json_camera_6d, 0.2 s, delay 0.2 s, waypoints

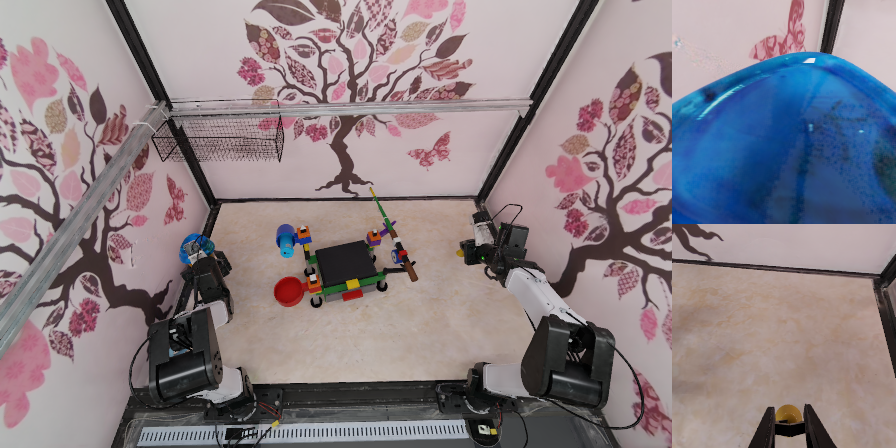R 407 63 888, -12 -19 97, 99 -13 10, 23. L -414 113 885, -56 -41 72, 81 -47 37, 75. Camera 888, -1 -64 -77
{"right": {"position": [0.407, 0.063, 0.888], "rotation": [-0.111, -0.972, -0.208, 0.986, -0.133, 0.096], "gripper": 0.023}, "left": {"position": [-0.414, 0.113, 0.885], "rotation": [-0.184, -0.785, -0.592, 0.805, -0.466, 0.367], "gripper": 0.075}}

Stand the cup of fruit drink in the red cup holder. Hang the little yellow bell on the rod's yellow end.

{"right": {"position": [0.391, 0.046, 0.897], "rotation": [-0.083, -0.975, -0.206, 0.993, -0.099, 0.069], "gripper": 0.018}, "left": {"position": [-0.397, 0.116, 0.872], "rotation": [-0.141, -0.814, -0.564, 0.880, -0.364, 0.304], "gripper": 0.070}}
